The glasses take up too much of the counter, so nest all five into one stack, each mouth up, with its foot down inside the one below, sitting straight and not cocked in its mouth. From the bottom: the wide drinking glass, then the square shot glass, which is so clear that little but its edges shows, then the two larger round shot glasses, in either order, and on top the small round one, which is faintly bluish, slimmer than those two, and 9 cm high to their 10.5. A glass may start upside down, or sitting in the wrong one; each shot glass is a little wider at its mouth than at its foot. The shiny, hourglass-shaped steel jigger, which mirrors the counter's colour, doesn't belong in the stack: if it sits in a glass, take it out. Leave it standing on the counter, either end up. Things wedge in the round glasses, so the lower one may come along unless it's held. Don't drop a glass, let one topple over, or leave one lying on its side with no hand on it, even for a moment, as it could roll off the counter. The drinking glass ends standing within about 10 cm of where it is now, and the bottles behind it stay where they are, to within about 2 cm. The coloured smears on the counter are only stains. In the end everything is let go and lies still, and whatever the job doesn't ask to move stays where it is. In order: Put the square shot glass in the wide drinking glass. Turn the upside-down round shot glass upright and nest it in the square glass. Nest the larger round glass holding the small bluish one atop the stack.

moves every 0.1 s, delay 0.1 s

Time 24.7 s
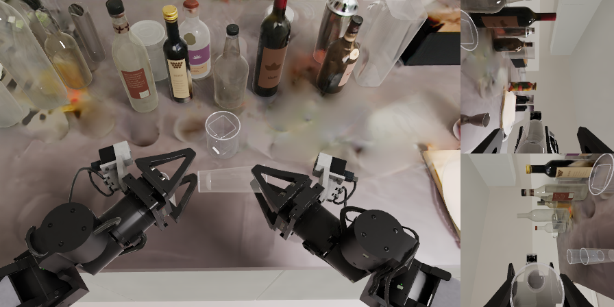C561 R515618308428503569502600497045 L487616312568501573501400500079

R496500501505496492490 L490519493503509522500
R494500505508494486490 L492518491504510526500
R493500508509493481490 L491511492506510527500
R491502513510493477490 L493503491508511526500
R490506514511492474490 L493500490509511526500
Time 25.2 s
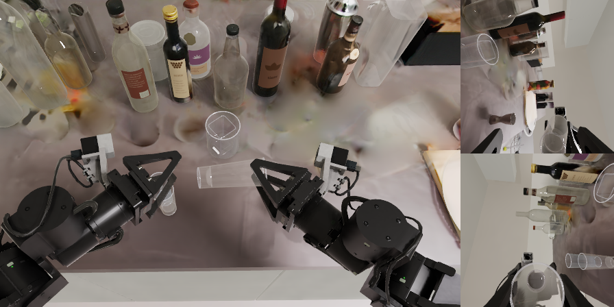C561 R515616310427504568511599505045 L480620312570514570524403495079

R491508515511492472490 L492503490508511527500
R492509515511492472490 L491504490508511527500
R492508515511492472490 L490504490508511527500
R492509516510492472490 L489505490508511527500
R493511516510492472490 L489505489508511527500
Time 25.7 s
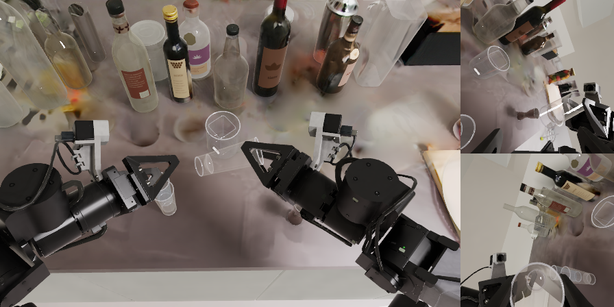C561 R512613317426515566537590521045 L477619312570528566551416481079

R494512517510492472490 L488506489508511527500
R494513516510493472490 L488508490507510527500
R494514517510493472490 L487509491507510527500
R495514517510493472490 L487511491507509527496
R497514518510493472490 L486513493507509527500
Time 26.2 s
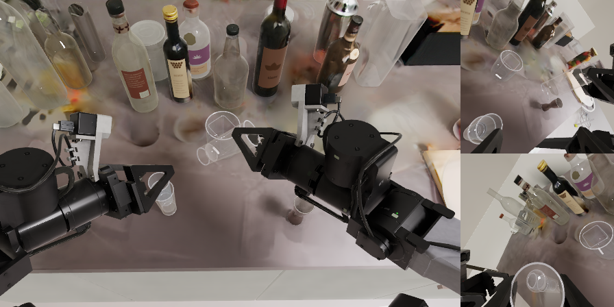C561 R510613325429527565560571536045 L474619310566541563570438466079

R497513518510493472490 L484515494507508528495
R497513519510494472490 L483515495507507528500
R497513519510494472490 L482514496508507529500
R499514520510495472490 L481514495508507530500
R500515521510496471490 L482512496508507529495
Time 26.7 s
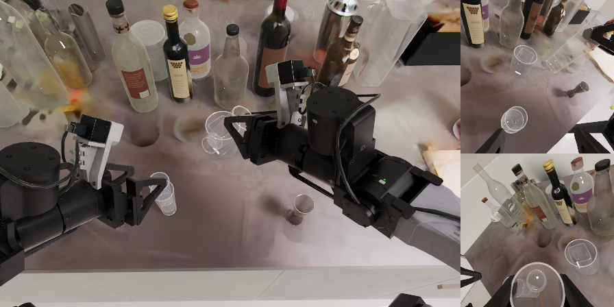C561 R507612331433536564573545551045 L469622309557554562582466454073

R501515522510496471490 L484510495508507527495
R501514523510496471490 L488509496508506523500
R500514522509496472490 L491508498508505519500
R497513527509496475490 L496516500505504513500
R494512533508496477490 L499525502502502508500
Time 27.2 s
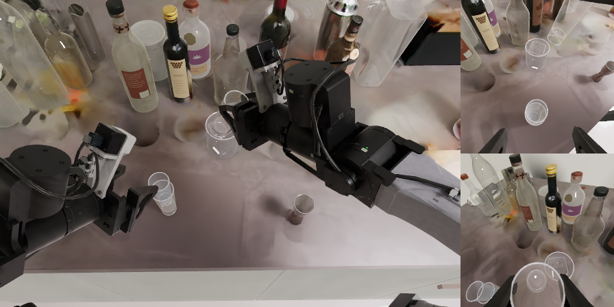C561 R505612340440544567578515560045 L466625309547560565584494445069

R492518536504498484490 L499530500499501506500
R494523536500500489490 L500527499498501504500
R496526531497501494490 L501517499499501502500
R498526521497501495490 L501508500
R498524513497500496490 L501506499
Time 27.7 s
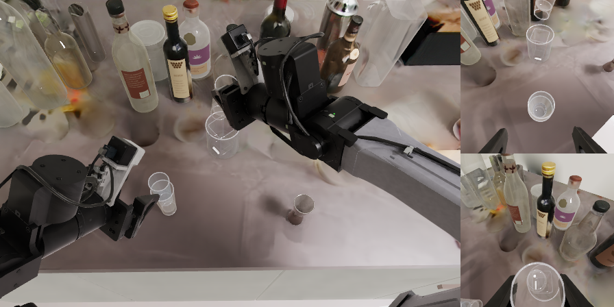C561 R502617351446549568579501562045 L466633309543564564583499445069

R498520508498500497490 L501504499
R498520507498500498490 L501505499
R499521507 L500505499
R499522506498500498490 L500506498
R500525505497500497490 L500505498
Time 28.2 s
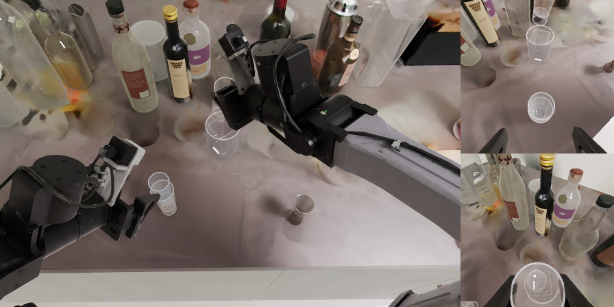C561 R501619353446551568579501562045 L466634309543563564583499445069

R501529504496500496490 L500503499
R501530503495500496490
R501529503496500496490
R502527503496500496490
R502526503496500497490
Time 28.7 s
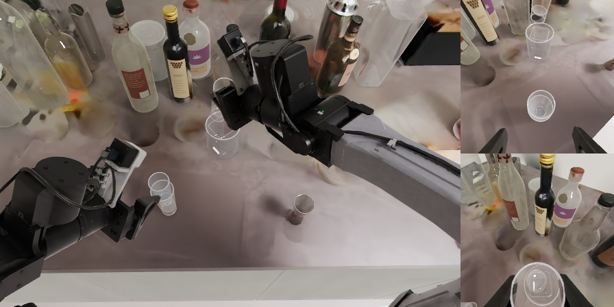C561 R501621353447551567579501562045 L466635309543564563583499444069

R502525503496500497490
R502524502496500497490
R502525502496500497490
R501522502497500497490
R501513501
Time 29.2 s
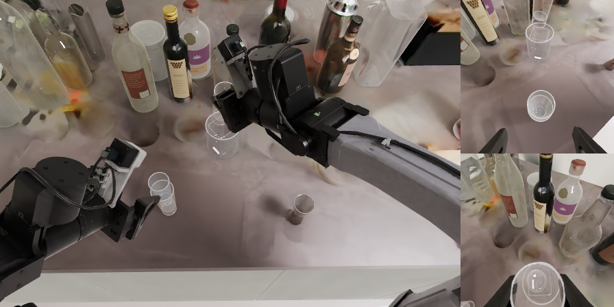C561 R501625354448554566579501561045 L466635309543564563583499444069

R500502501
R499496501
R499496500
R500497500
R500498499
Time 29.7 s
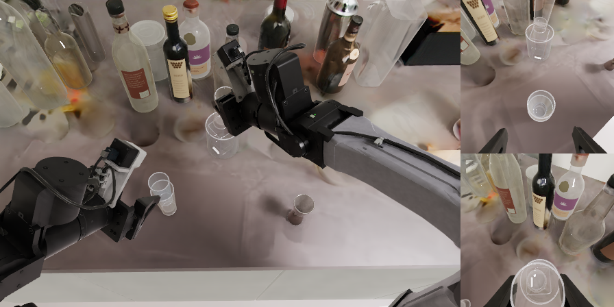C561 R501627354449555566579500561045 L466635309543564564583499444069

R500498499
R500498499
R500498499
R500498499
hold
R501501500500499499490 L503506504498500501500
R501504500500499497490 L507512507497500502500
R501507501499500497490 L510523512494500504500
R501510501498501497490 L513530515492500506500
R500513501497501497490 L513531514493500505500
R500516502497500497490 L512527513494500504500
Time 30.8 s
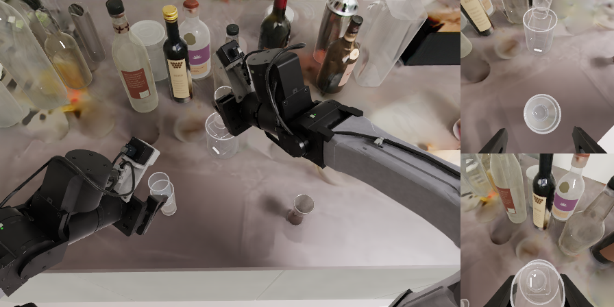C561 R501627354449555566578499562045 L468644313539572558583500444069

R499522503496500496490 L511520512497500502500
R499526503495500496490 L511522512496500502500
R498531504494501495490 L508520508496500502500
R498534504494501495490 L506517505496500502500
R498536505494501495490 L504508503
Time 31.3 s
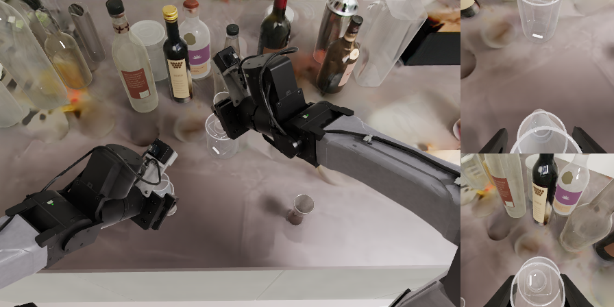C561 R501633355450559564578499562045 L471654317535578552583500444069

R498535505494501495490 L503504501
R498533504495501496490
R498531504495501496490
R499526503496501497490
R499524502496501497490
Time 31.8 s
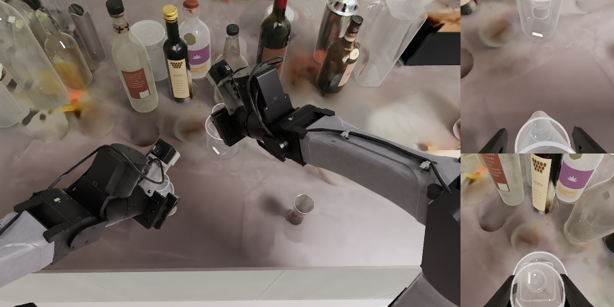C561 R500644356453565560578499562045 L472655317535579551583500444069

R500518501497501497517 L501501500499500500485
R500514501497501498517 L501500500500500500485
R501512500497501498515 L501499500500500500493
R501512500497500498500
R501513499497500498500
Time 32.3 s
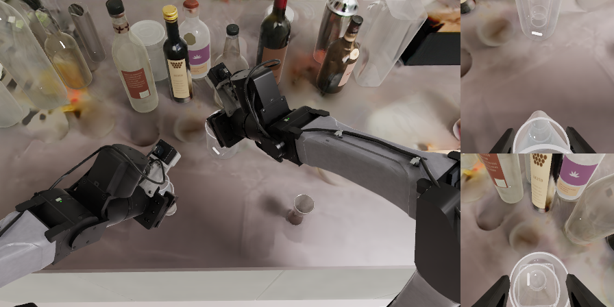C561 R499646357454565560578499562060 L472656317535579551583500444054

R501513499497500498500
R501512499497500498500 L500499501500499500460
R501509499497500498500 L500499501500499500460
R502505499 L500499500500499500460
R501502499 L500499500500499500460
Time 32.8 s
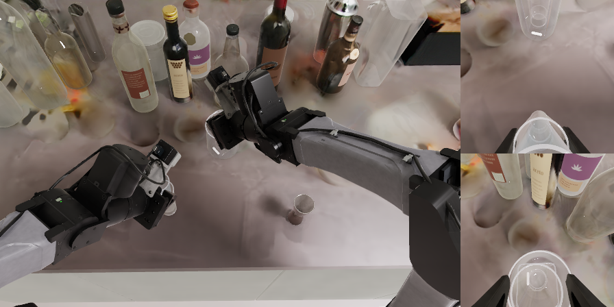C561 R499649357455567559578499562060 L472656317535579551583500444046

R501500499 L500499501500500500460
R505496495498501498500
R507492490496500497500
R513479485497500498500
R517463482
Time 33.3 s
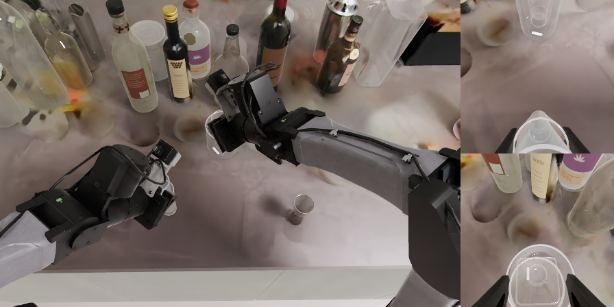C561 R501651355457571556578499562060 L472656317534579551583500444046

R515458485
R522458481502501502500 L498496498499500501490
R528467477 L497492497498500502490
R534475473 L496490495497500502490
R538483467 L499480500
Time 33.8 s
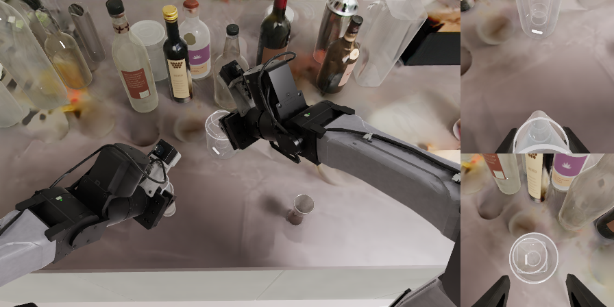C561 R508640351458570557580499561060 L472655317533580549583500444046

R538488465497499499500 L503472504500500500490
R538491463497499499500 L505466508
R537491463496499499500 L510464514502500498490
R537492462496499499500 L511467517502500499490
R536492462496498499500 L514468519502500499490
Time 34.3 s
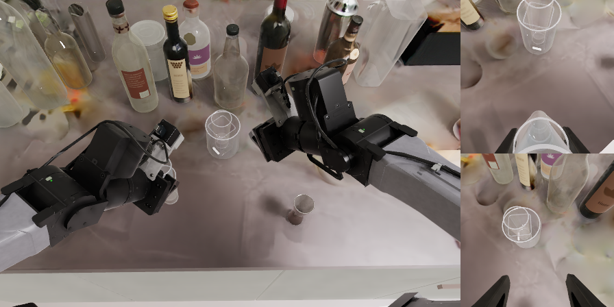C561 R523634341459571558581499558060 L475644320534579551583500444046

R526497470496498499500 L509477512
R525498469496497499500 L509476513502500499490
R527499467496497499500 L510474515502500499490
R533498462495498499500 L513468520
R535493460497498500500 L515462523503500498490
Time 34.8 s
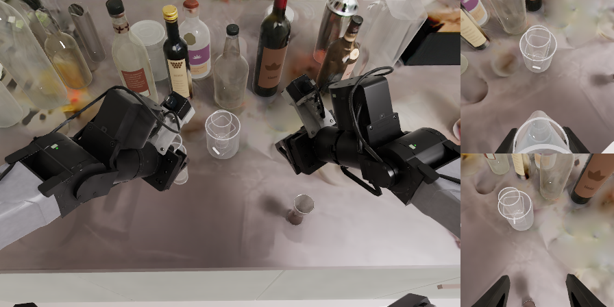C561 R535630333461573557582500557060 L480634328535578552583500444046

R533493460497497500500 L515462522503500498490
R532497461496496500500 L514465520503500498490
R528499464495496500500 L513467519
R524500466496496500500 L513467519502500499490
R520500468496496500500 L513466520502500498490
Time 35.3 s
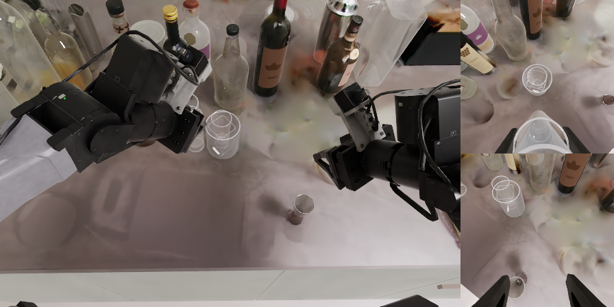C561 R550625324462572558584500555060 L488619338538574556583500444046

R517499471497497501500 L515470523503500498490
R514499475498497501500 L517474526503500498490
R512497478499497501500 L519477529503500498490
R505497482499497501500 L512485520
R503496486500498501500 L510497518
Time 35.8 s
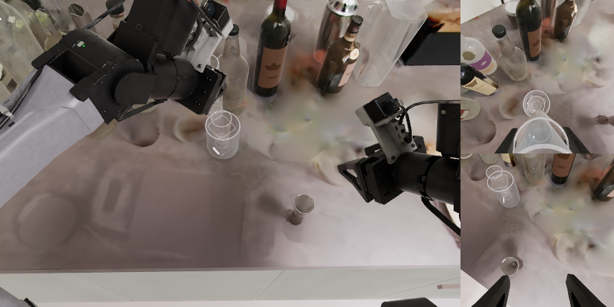C561 R558623318463573557585501553060 L496608349540570559582500443046

R502494489501498502500 L508506516499500501490
R504492491502500502500 L510509519
R502492491503499502500 L508506515
R498492491503498502500 L503506509
R497493492502497501500 L500503505501500500490
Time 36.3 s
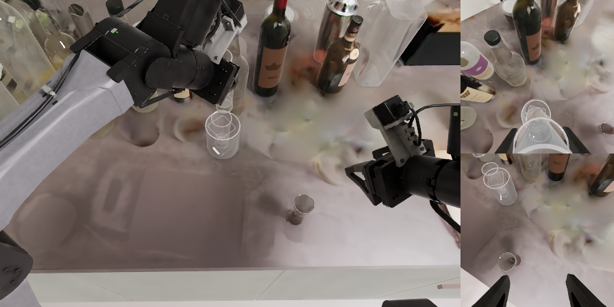C561 R561623317464573558586501551060 L500612355539572557582500443046

R496494492502497501500 L500503505
R496495492 L500506506500500500490
R496494493 L500509506
R497495494 L500511506
R498497496 L500511505500500501490
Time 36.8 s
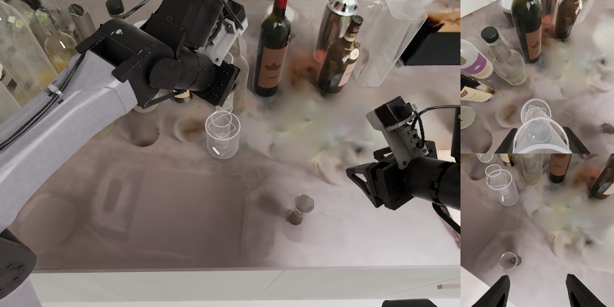C561 R561622316463572558585501553060 L501614355539573556582500443046

R498499498 L500512505499500501490
L500510505
L499508505
L499504504
L499503504
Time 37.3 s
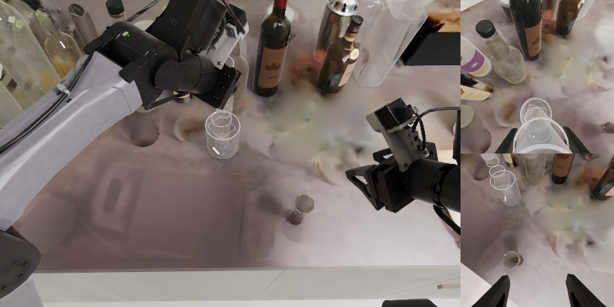C561 R560622315462572558584501554060 L501617355538575555582500443046

L499503504
L499503504
L499503503
L499503503
L500501503
L501498502
L502497502
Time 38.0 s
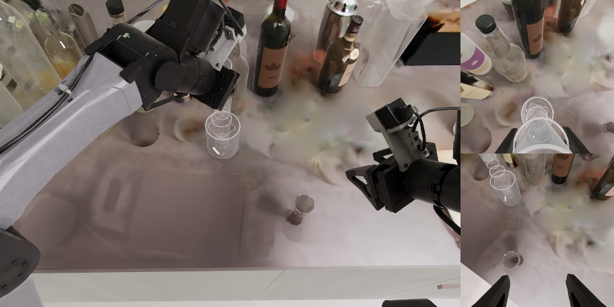C561 R560622315462572558584501554060 L500618356537575554583500444046

L502497501
L501498500
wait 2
L499502500500499500490
L498504500499498500490
L497506500498497501490
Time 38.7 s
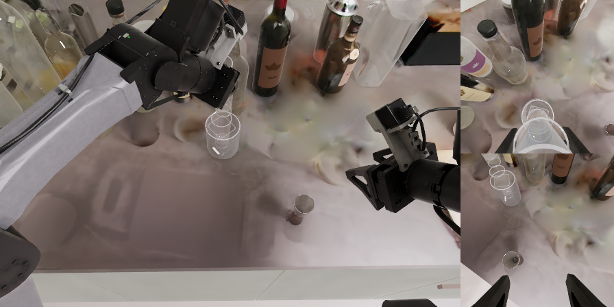C561 R560622315462572558584501554060 L500618356537574555583500444046

L497506500498497501490
L497508501498497501490
L497510501497497502490
L498512502497497502490
L498512502497497502490
L498509501497497502490
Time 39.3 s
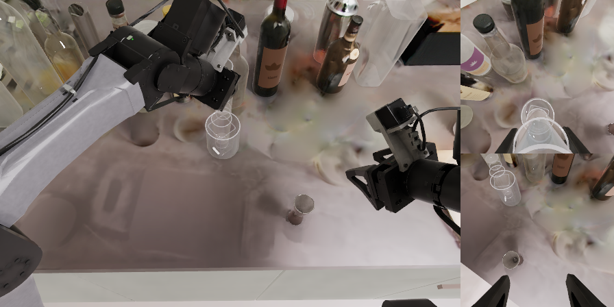C561 R560622315462572558584501554060 L500620357537576554583500444046

L497506500498497501490
L497504500498497501490
L497503500498497501490
L497503500498497501490
L497503500498497501490
L497502500498497501490
L497501499
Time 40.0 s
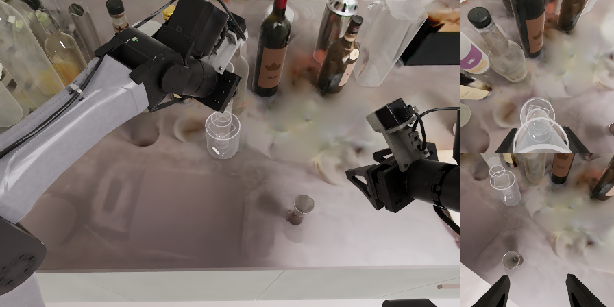C561 R560622315462572558584501554060 L501622357536577553583500445046

L497499499
L498498499
L499497499
L500497499
hold
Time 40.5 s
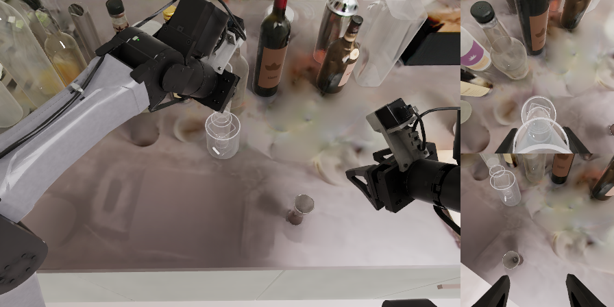C561 R560622315462572558584501554061 L500622357534577553584500446046

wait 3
L501501501
L501504501499499499490
L501506502
L501509502499499500490
L502511503
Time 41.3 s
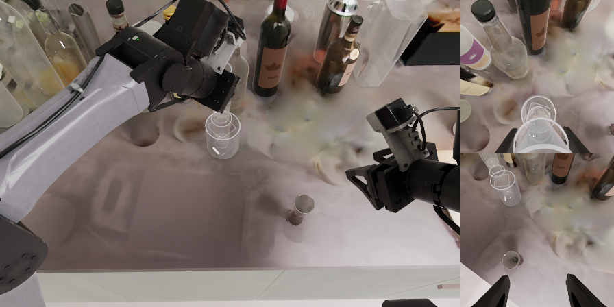C561 R560622315462572558584501554061 L500622357534578553585499447046

L502513503498500501490
L502515503
L502515503
L502513502499500501490
L501514502
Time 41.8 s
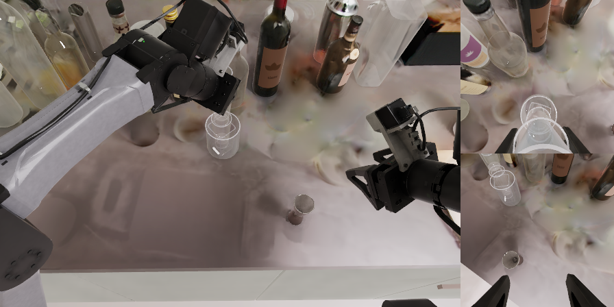C561 R560622315462572558585501553061 L500625357533579552585499447046

L501514502
L501513501
L501512501
L501512501
L501512502
L501512502
L501509501
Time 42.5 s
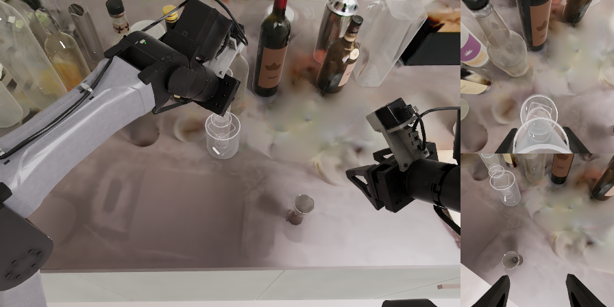C561 R560622315462572558585501553061 L500627357532580551585500447046

L501505502
L501503501
L501502500
L501502500
L501502500
L501502499
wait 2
